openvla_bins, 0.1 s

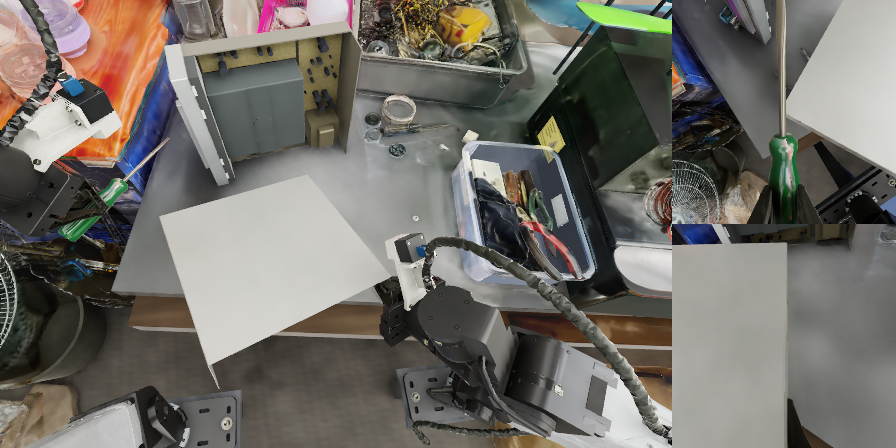R 64 90 510, -53 -34 78, 84 -31 43, 1. L -286 -24 384, 9 18 98, 85 49 -17, 19. Camera 585, 6 -44 -89

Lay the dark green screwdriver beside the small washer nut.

119 131 130 133 129 130 0 128 128 128 127 128 128 19
